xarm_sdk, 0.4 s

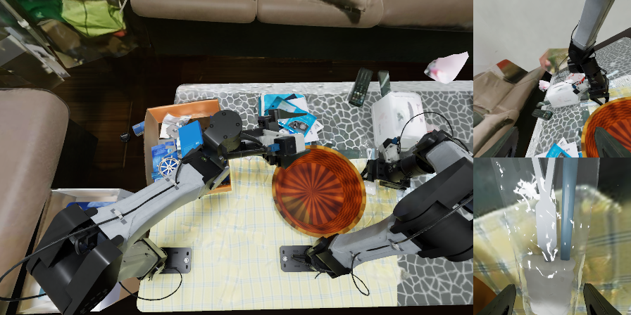R 230 -445 31, 2 11 -99, -26 -96 -11, 69. L 270 -149 292, 18 -98 -2, -84 -15 -52, 78. Camera 54 1 736, 34 -1 -94, -1 -100 1
right.set_servo_cartesian([229.9, -445.0, 30.8, -173.5, 0.7, -14.9])
right.set_gripper_position(640)
left.set_servo_cartesian([270.3, -149.4, 292.3, -91.9, -58.4, -168.0])
left.set_gripper_position(722)

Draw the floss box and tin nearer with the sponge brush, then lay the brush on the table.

right.set_servo_cartesian([229.8, -443.9, 19.4, -173.3, 0.7, -14.9])
right.set_gripper_position(644)
left.set_servo_cartesian([270.3, -149.4, 292.4, -91.9, -58.4, -168.0])
left.set_gripper_position(723)
